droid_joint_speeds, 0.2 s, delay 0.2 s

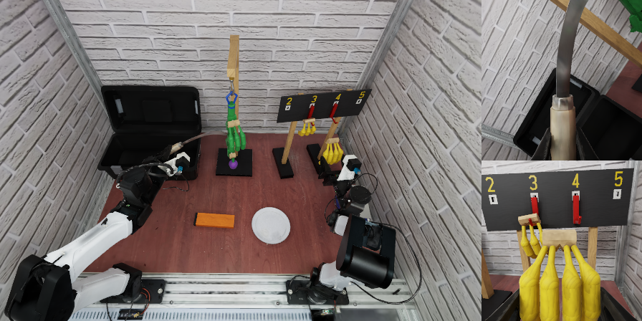R joints -23 83 24 73 -31 9, 384 -377 255, 97 14 19, 15 -99 -4, 74. L joints -19 64 35 31 -4 59, 376 188 299, 97 -26 2, -12 -52 -84, 22. Camera -140 -39 904, 62 -1 -79, 0 -100 1

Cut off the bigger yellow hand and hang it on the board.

[-0.02, 0.12, 0.11, 0.01, -0.02, 0.00, 0.26, 0.38, -0.20, -0.08, -0.10, 0.39, -0.01, 1.00]
